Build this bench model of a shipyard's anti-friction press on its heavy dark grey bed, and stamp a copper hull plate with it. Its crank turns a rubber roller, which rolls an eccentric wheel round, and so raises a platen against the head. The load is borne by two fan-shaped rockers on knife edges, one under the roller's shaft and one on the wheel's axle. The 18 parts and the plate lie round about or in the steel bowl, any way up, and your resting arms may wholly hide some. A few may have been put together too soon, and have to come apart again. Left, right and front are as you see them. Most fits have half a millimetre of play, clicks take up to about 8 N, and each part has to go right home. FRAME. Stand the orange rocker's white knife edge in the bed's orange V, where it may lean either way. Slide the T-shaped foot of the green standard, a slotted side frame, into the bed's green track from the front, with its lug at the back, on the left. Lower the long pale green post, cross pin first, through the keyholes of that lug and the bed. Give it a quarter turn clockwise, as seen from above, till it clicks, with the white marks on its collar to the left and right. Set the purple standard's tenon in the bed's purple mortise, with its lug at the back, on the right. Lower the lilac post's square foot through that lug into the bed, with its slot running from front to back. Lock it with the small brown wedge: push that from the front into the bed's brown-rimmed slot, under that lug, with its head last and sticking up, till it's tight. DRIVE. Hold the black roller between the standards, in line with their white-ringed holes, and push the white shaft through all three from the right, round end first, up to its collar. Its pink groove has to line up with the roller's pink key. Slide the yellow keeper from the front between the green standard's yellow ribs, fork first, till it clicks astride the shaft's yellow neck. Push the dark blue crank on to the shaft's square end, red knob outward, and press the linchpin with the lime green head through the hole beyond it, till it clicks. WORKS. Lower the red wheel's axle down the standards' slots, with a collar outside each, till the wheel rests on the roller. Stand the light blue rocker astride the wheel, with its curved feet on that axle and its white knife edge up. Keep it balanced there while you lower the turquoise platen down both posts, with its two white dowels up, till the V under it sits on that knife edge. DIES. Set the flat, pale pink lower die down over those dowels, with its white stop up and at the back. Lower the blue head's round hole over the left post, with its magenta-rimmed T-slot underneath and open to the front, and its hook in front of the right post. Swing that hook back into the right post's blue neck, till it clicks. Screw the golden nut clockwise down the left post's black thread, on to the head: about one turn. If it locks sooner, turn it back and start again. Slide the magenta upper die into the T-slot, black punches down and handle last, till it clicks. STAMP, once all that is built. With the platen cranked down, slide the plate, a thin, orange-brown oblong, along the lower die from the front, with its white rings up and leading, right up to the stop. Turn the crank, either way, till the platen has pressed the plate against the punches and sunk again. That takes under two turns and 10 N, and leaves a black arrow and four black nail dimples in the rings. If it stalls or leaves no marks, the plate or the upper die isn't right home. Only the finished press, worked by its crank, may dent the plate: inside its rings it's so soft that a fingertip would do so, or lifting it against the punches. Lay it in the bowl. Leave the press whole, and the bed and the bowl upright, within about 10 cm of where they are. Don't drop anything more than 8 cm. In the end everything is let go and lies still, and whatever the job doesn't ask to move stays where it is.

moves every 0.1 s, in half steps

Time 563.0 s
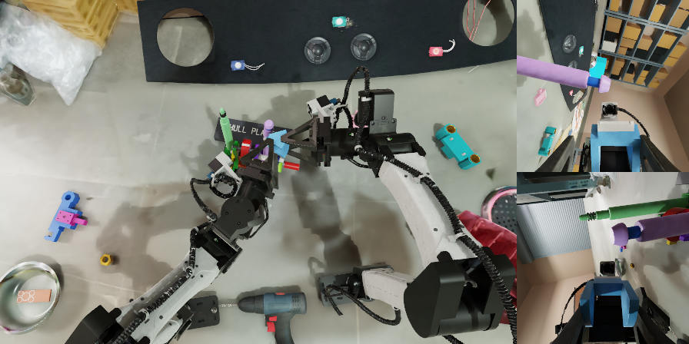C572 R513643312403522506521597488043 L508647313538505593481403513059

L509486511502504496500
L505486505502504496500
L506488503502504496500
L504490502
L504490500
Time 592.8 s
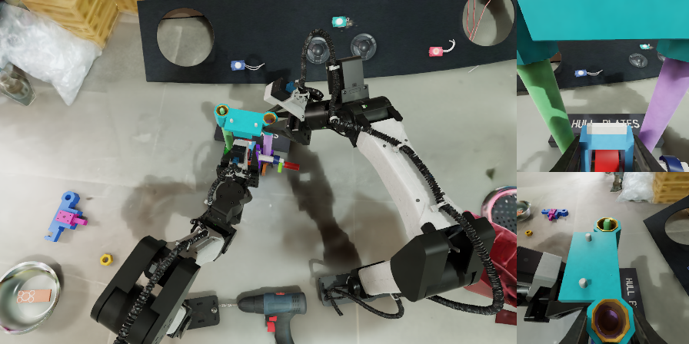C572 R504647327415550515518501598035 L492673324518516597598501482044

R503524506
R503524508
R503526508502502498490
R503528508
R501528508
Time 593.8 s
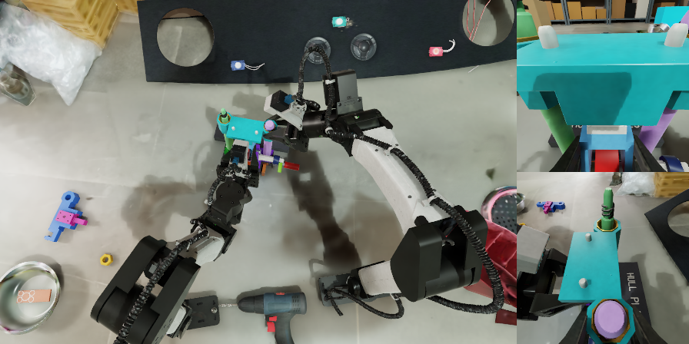C572 R504656327415550517519500598035 L492673324518516597598501482044

R499534508
R499538508
R499538510
R499540510
R501544510
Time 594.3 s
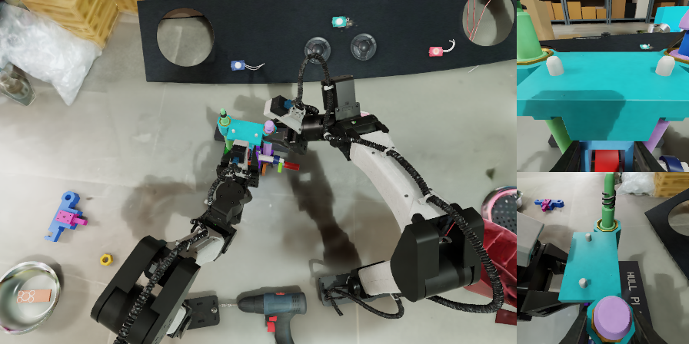C572 R504659327415549517519498598035 L492673324518516597598501482044

R501550508494500497490
R503558508495500495490
R505566507493500495490
R505574505489500493490
R503572504489500491490
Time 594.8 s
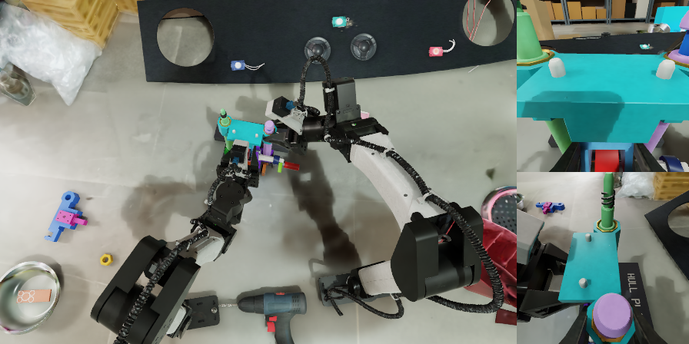C572 R504659327413547517519499598035 L492673324518516597598501482044

R503572504489502491490
R503570504489502491490
R503570504489502491490
R502570504489500489490
R502570504489500489490
R502570502489500489490
R502570502489500489490
R502570504489500489490
R502570502489500489490
R502570504489500489490
R502570504489500489490
R502570502489500489490
R500500500500500500490
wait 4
R500506500
R500508498498500498490
R500510498497500496490
R500510500497500496490
R500510500495500495490
R500512500495500493490
R500512500493500493490
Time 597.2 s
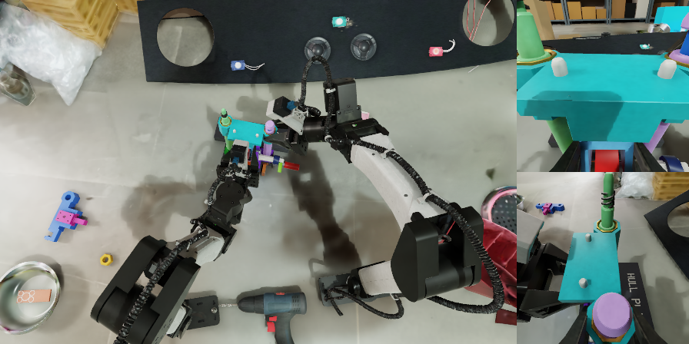C572 R505660327413546518519499598035 L492673324518516597598501482044

R500514500493500491490
R500514502493500491490
R502510504493500495490
R503510506492500499490
R505512511490500499490
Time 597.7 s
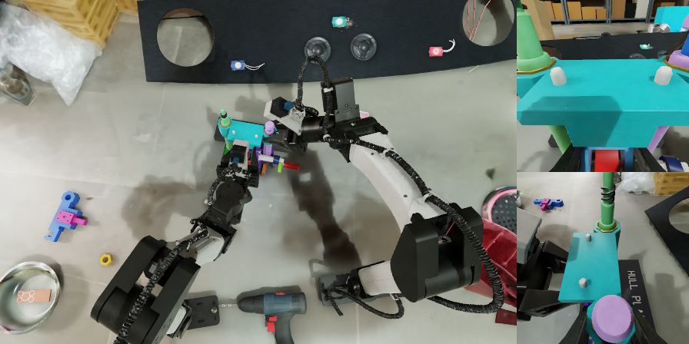C572 R504660327415549518520499598035 L492673324518516597598501482044

R506512513490500499490
R506514513490500501490
R507516511492500501490
R505518509494500501490
R501518506
R500520504
R502520504496498500490
R503522504
R504522502498500500490
R504524502
R502524500
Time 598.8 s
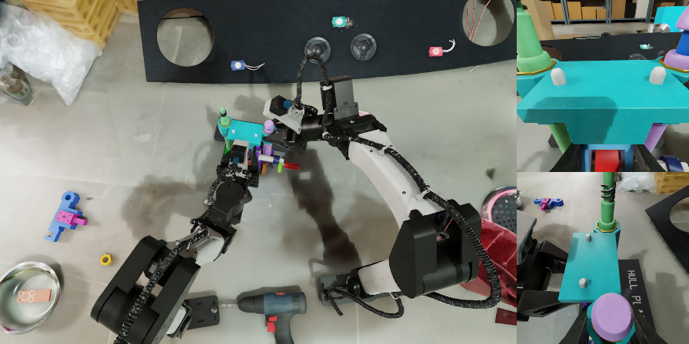C572 R504661327415550517519500598035 L492673324518516597598501482044

R502524500500500500490
R502524498
R502522498
R502518498502500500490
R502518498
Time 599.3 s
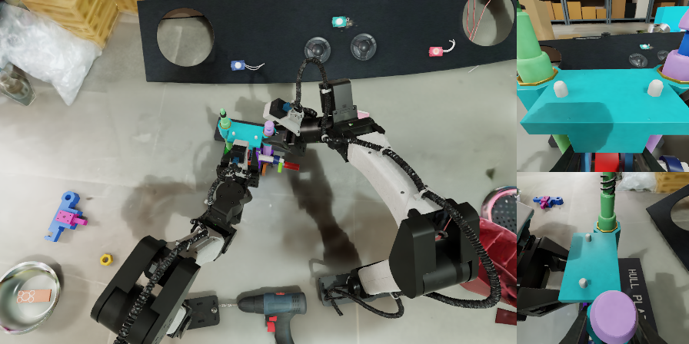C572 R504662327415550517519499598035 L492673324518516597598501482044

R502518496
R502516496
R504516498498500500490
R506516501496500500490
R507516505
R507518507494502499490
R507516507494502499490
R507518507494502499490
R507516507494502499490
R507516507494502499490
R507516507494502499490
R507516507494502499490
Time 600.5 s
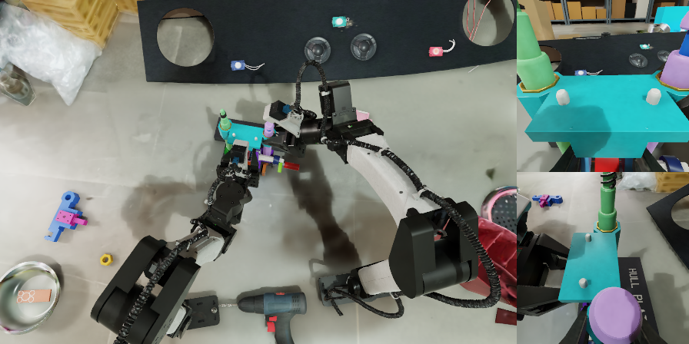C572 R504664327415550517519499598035 L492673324518516597598501482044

R503516504
R504514502
R504510502
R504504500
R504502500
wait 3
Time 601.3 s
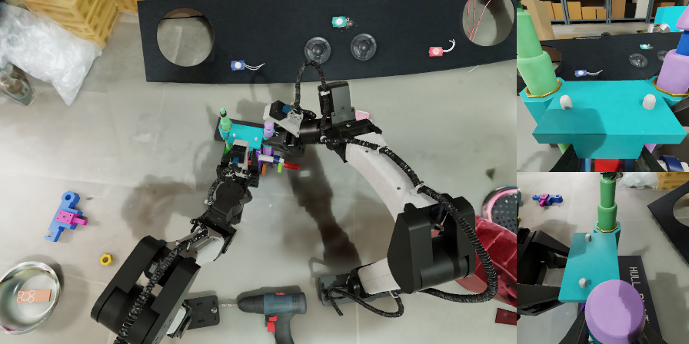C572 R504665327415550516519501598035 L492673324518516597598501482044

hold
R500504500
R500506500500500500490
R500510500
R500512500
R498514498
R497514496
R497514494
R497516494
R498518496
R502518498498500500490
R502518500
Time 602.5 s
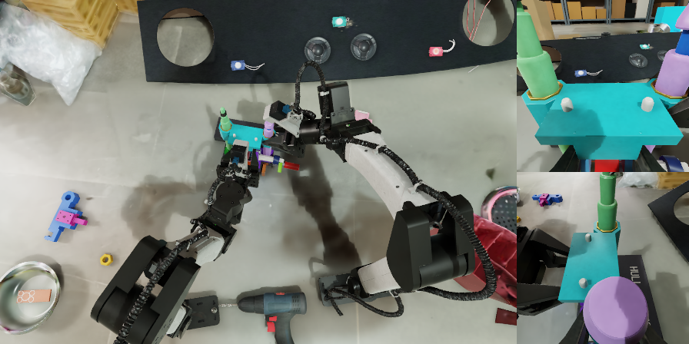C572 R504666327415550516519501598035 L492673324518516597598501482044

R502518500
R500518498
R498518496
R498518496
R498518496
R498518496
R498518496
R498518496
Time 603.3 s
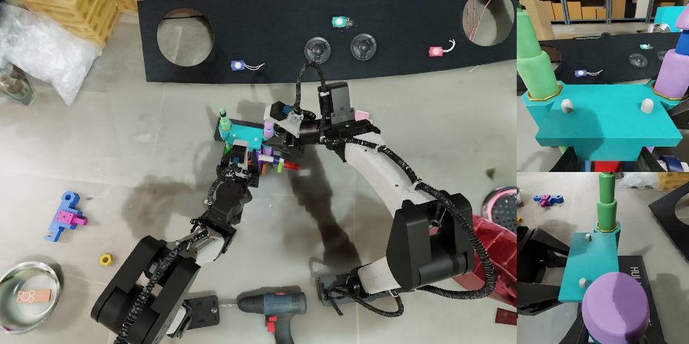C572 R504667327414549516518501598035 L492673324518516597598501482044

R500516496
R500514498
R502514496
R502514498
R504514498
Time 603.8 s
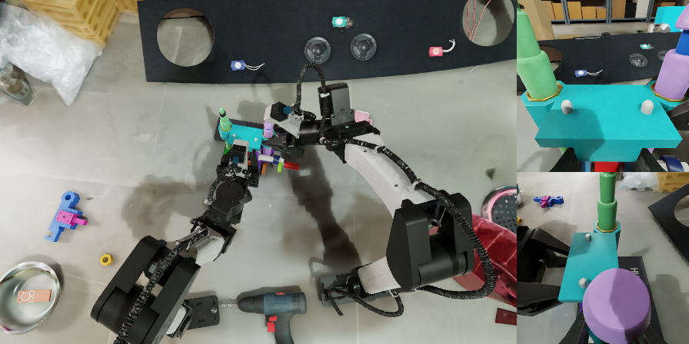C572 R504667327414548516518501598035 L492673324518516597598501482044

R504514498
R504514498
R504514498
R504514498
R504514498
R504514498
R504514498 L500500498498500500514
R504514498 L500500498498500500513
R504514498 L500500500500500500512
R504514498 L500492500
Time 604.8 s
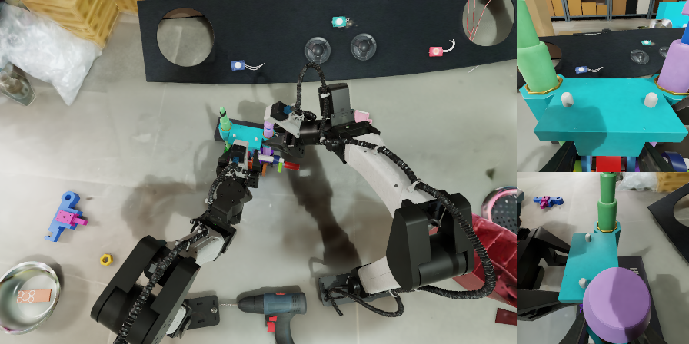C572 R504667328414548516519501598035 L492674324517518597598501482055

R504512498 L500492500
R504512497 L502492500
R502508498498500498490 L500490486
R502504498500500498490 L499488472
R502504498500500498520 L497490473
R502504498500500498520 L498488480
R502504498500500498518 L499486490
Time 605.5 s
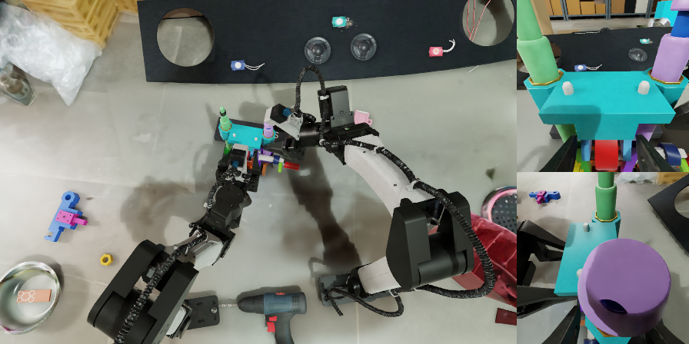C572 R505670327416551517521503598053 L492675322518519596598501481055

R496486502503496504500 L499486492
R494474503507494507500 L499486492
R494474503505494507500 L499486492
R505472493503494506500 L491484471502498498500
R518468484499492506500 L484478452
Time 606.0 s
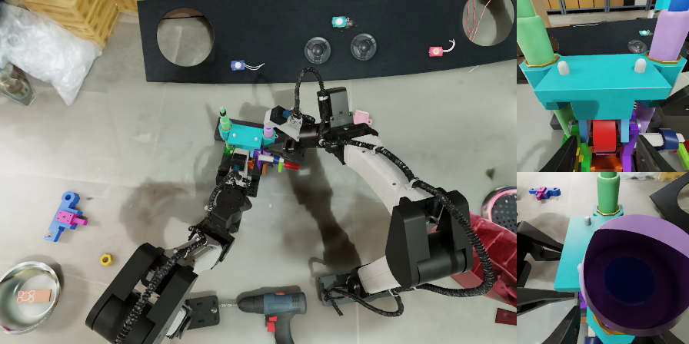C572 R505671326416552515520503598053 L491678317518524595598503480055

R532460482499492506500 L485458454511496495500
R548446484501494506500 L494440467517496490500
R543438493507498507500 L499444492517496490500
R533434496511498507500 L498452502515496490500
R515442496511498507500 L497458510513496490500
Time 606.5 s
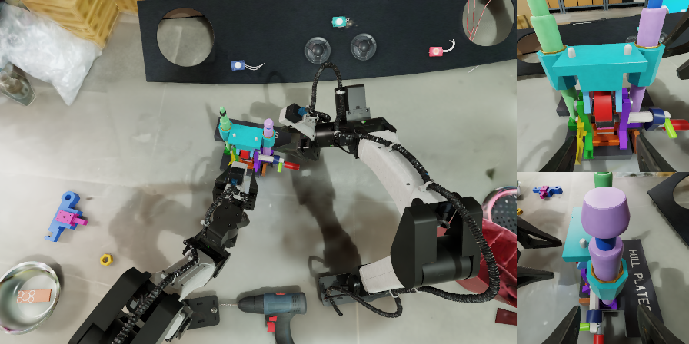C572 R514668326416552515520504598053 L490677311519525595598504480055

R503450494509496507500 L499456510513496490500
R499458494507496507500 L499454510515496490500
R498460496507496507500 L499452510516496488500
R498458498507498509500 L499456510516496488500
R498460498507498509500 L501460510513498490500
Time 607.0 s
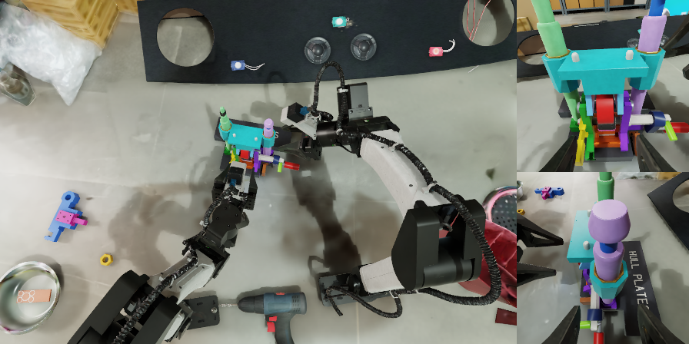C572 R514666326416552515519503598053 L490675311518523596598504481055

R498464498507498507500 L501468508511498491500
R498474500505500505500 L501474508509498493500
R498488500 L503482506507500495500
L501488506
R500506500 L503494504
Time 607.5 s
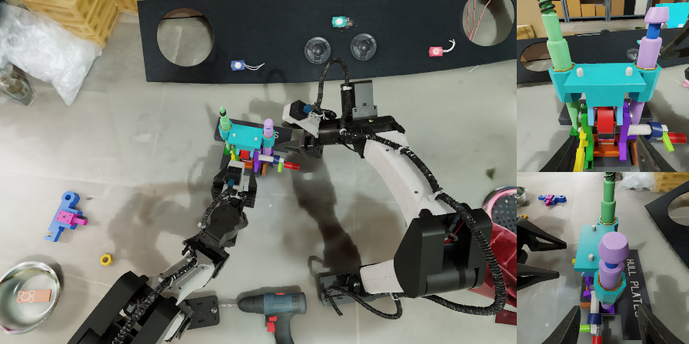C572 R514662325414549516518500598053 L490672311518518597598502481055

R500506500 L504498502
R502506500 L506500503
R500506500 L504502502
R500506500 L502502500
R500506500 L502506500
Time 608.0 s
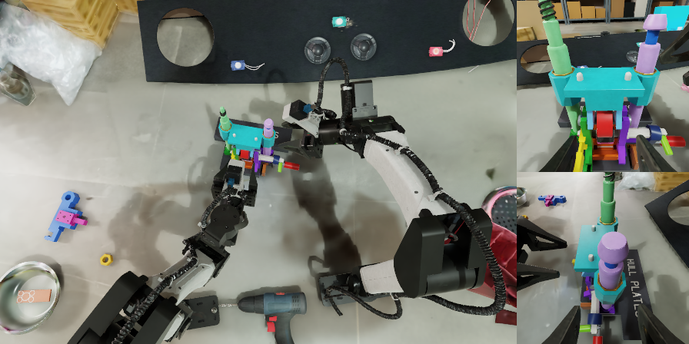C572 R514662325414549516518501598053 L490671312518517597598501481055

R500506500 L502506498
R502506500 L502506498
R502506500 L502506498
R500506500 L500506500
R500504500 L500506500
L500506500
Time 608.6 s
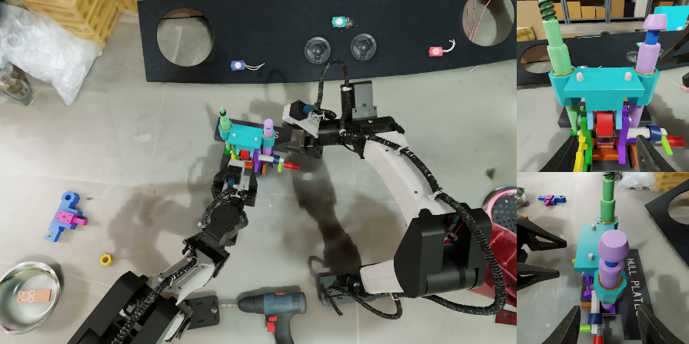C572 R514662325414549516519501598053 L490671312518517597598501481055

L500506500
L500506500
R524504501491514493500 L498526484486508514500
R548508502481528488500 L494546469473516527500
R583516512470548480500 L481552441459530541500
R607522517463564473500 L467550421450540550500
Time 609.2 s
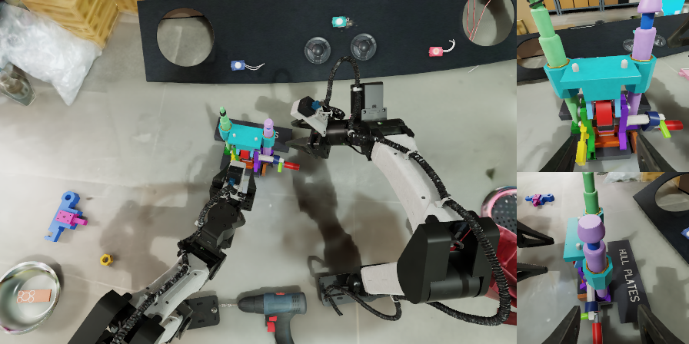C572 R521662328419553525532505594053 L489671309522526594597507475055

R614534520457572473509 L451528409443554554505
R614546520453576472509 L446518401435564555505
R610554521451578472505 L442480416439572539500
R608554521453580472500 L449454423445578523500
R608552525457580473500 L447442435455576503500
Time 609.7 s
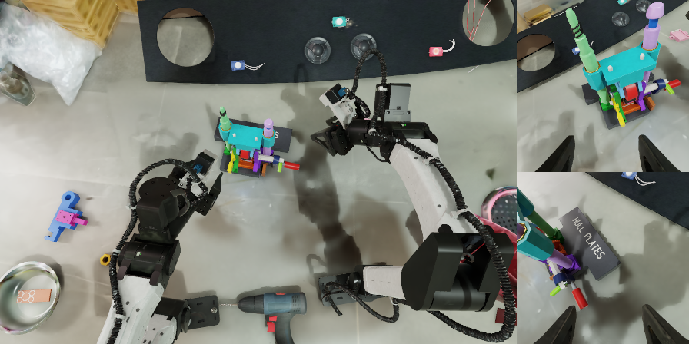C572 R540668333443571542571517568061 L470655304535550579585519451059

R609550529461582473500 L455434440468576482500
R611550534465584474500 L447436455484566464500
R612550540467586474500 L438426466500554452500
R615554548471588472500 L443432473510538453500
R618554553477588473500 L450434478517526458500
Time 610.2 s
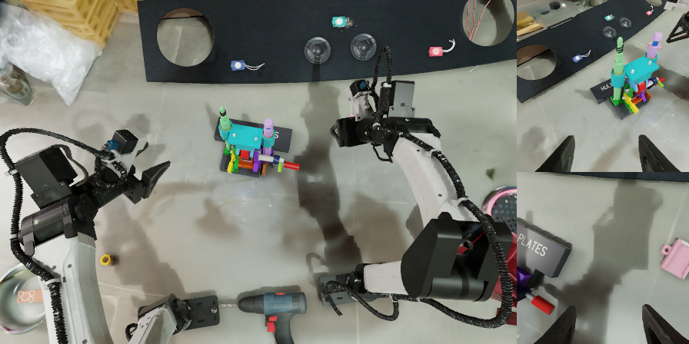C572 R557677338474585546596516523061 L446640306556545570576506435059

R620558555483588472500 L472452479514516469500
R621558561489586472500 L484466484509510477500
R609558566497574473500 L502480484502510482500
R595558566501562476500 L510490483500510484500
R568548553500540480500 L518496482498508486500
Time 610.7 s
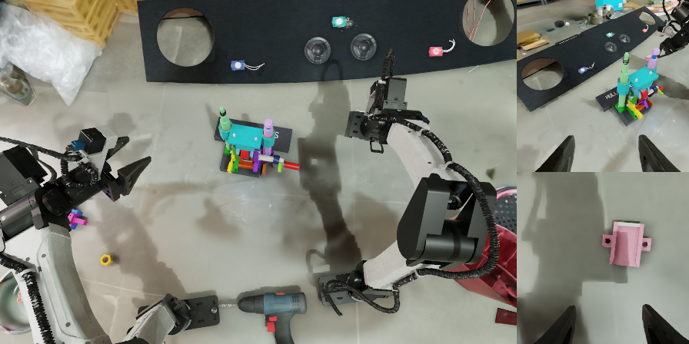C572 R573691345502591541598506481061 L441635306560537571575506434059

R545538542500526484500 L518498482496508485500
R532518532502514486500 L518500482495508487500
R525504527504510486500 L518500482495506487500
R523498525503508488500 L514500486495506489500
R521498523503506488500 L509500489495504491500
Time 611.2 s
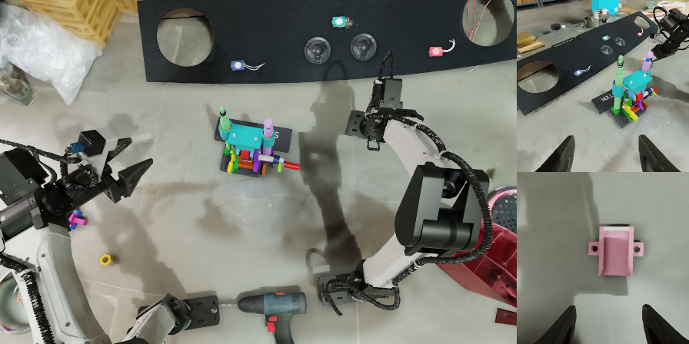C572 R575695347506592540597504475061 L442635305563535569573503432059

R521498523503506488500 L507502493497502494500
R520500521501506488500 L502502496
R516500516501504490500 L500500500
R511502509501504494500
R506502503
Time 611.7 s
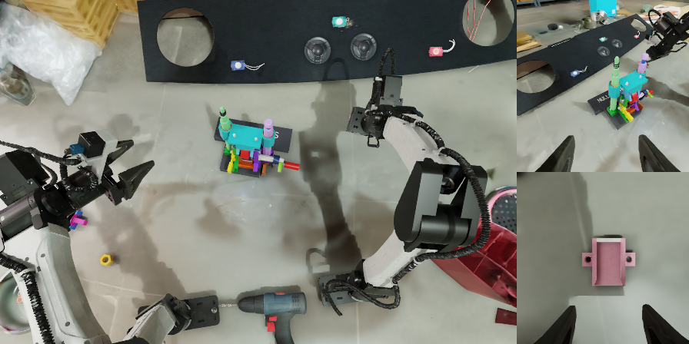C572 R578695350511591541596500473061 L443635304564534568573501431059

hold
hold
hold
hold
R503514510502500500500
R506526521506500501500
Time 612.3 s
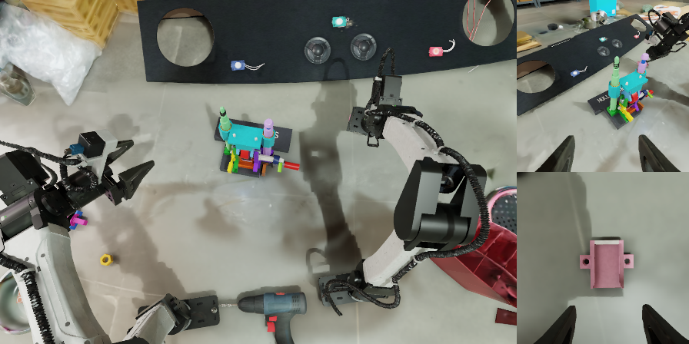C572 R578696351512590541596500472061 L443635304564534568573501431059

R505536523
R506538519
R506534515500500500500
R507534511
R507532507
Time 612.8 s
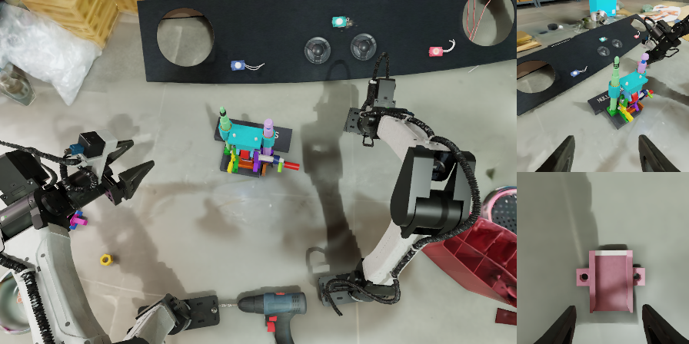C572 R578703354512590541596500472061 L443635304564534568573501431059

R507528507498500500500
R507516505
R506508503
R506502501
R506498501
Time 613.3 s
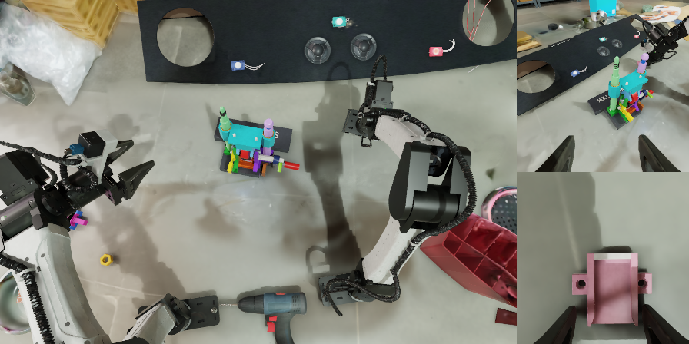C572 R579706355512591541596500472061 L443635304564534568573501431059

R506500499
R504500498
hold
hold
hold
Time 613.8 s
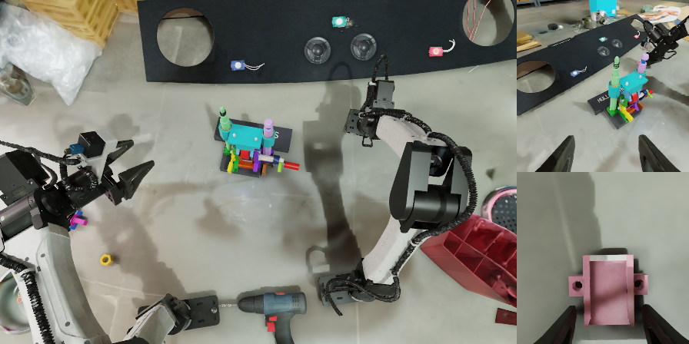C572 R579706355513590541596500471061 L443635304564534568573501431059

R500500498500498500460
R498500498500498500460
R498500498500498500460
R498500498500498500460
R498500498500498502460
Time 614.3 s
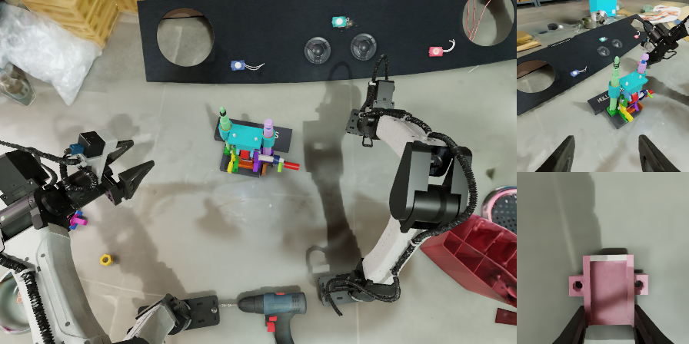C572 R579706355513590541596499472042 L443635304564534568573500431059

R498500498500500502460
R499494492496500502490
R496486485494500501490
R496464485494500501490
R496442483494500503490
R497428492498500502490
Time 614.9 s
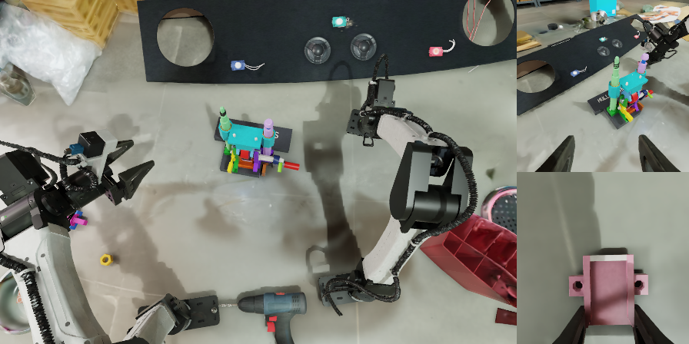C572 R579705353512592538596499472042 L443635304564534568573500431059

R498414504504500500490
R499422510508500501490
R497438506508500501490
R496456500
R497464496
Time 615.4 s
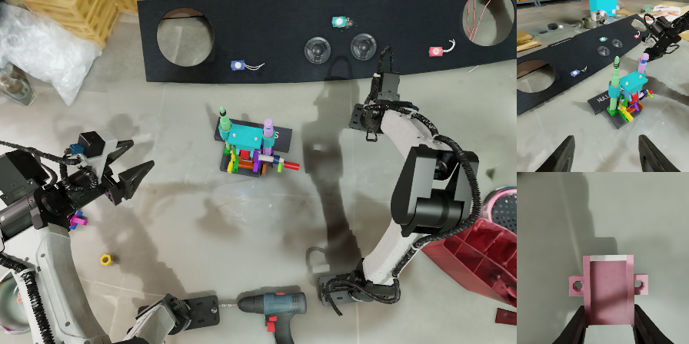C572 R580699355513591540596499472042 L443635304564534568573501431059

R497464496
R497464496
R498466500
R498474502
R498488504
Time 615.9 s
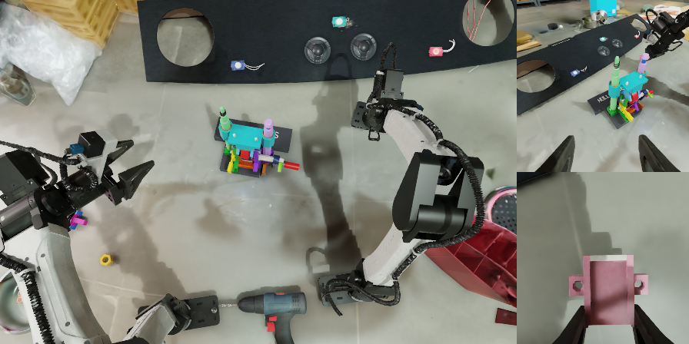C572 R580695354513590541596499472042 L443635304564534568573501431059

R498498502
hold
hold
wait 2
R486488484494496501490
R472474464490494501490
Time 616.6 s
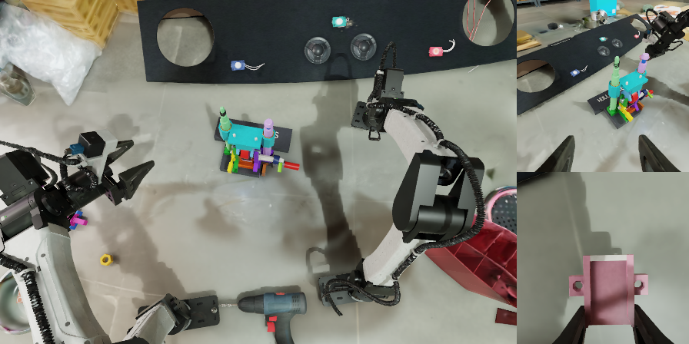C572 R579695353512591539596499472042 L443635304564534568573500431059

R450436446488488501490
R432404433490484501490
R414384427492478501490
R410380427492476499490
R411390421490476501490
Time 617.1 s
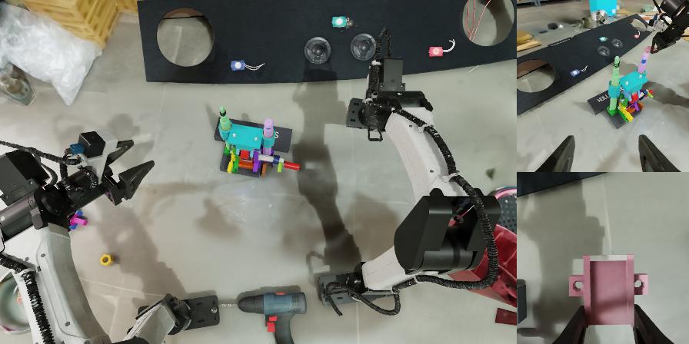C572 R566672344508591541599499483042 L443635304564534568573500431059

R411404417486476500490
R410414410482486500490
R408418408480496500490
R406422410480506500490
R410426410480514496490
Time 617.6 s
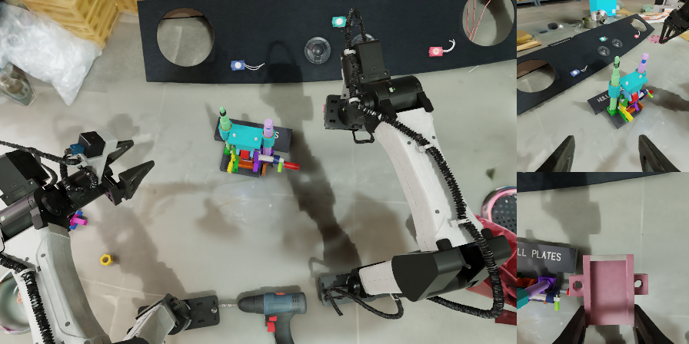C572 R547652333500592539600502495042 L443635304564534568573500431059

R412436415483520492490
R411446421485522490490
R397474435487520488490
R385496450488518486490
R371526464490516485490
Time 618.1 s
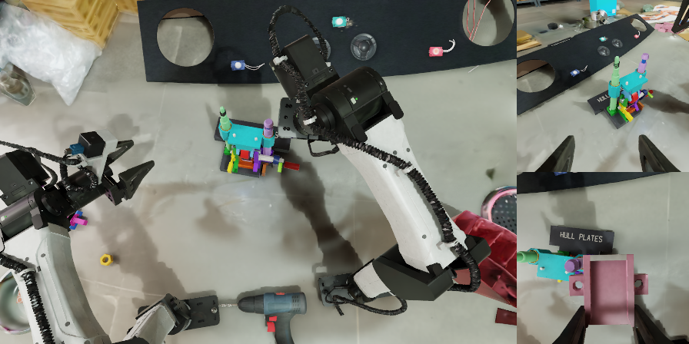C572 R517632318496592540600507495042 L443635304564534568573500431059

R366542474494514485490
R380576493499522488490
R392598513503532488490
R423608535505534489490
R439608551509530491490
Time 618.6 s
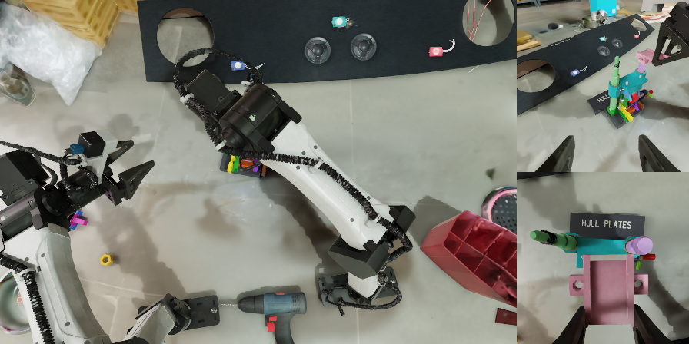C572 R494643315500593538599505487042 L443635304564534568573500431059

R464588546509522491490
R486574533507514489490
R493564521503508488490
R498562516502504486490
R501552512504504486490
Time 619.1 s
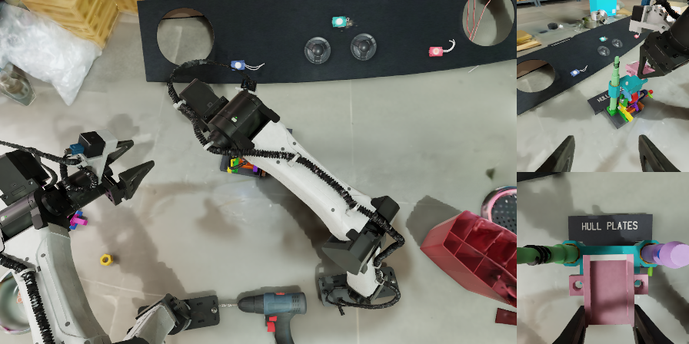C572 R491651318502592538598505482042 L443635304564534568573500431059

R501546510503504488490
R505542509503504488490
R507536507503504488490
R507530507503504488490
R507524507505504489490
